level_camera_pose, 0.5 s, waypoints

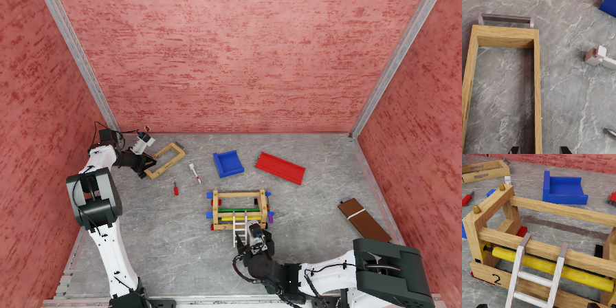R 62 781 310, -35 30 89, 93 -2 37, 65. L -315 796 615, 57 68 46, 72 -14 -68, 25. Camera 885, 1 77 64, 100 -1 0
R515695327465530589593498537065 L421699404557568546572486432025

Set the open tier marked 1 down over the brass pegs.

R519690327464514592593500536066 L420701403555570545573485433024
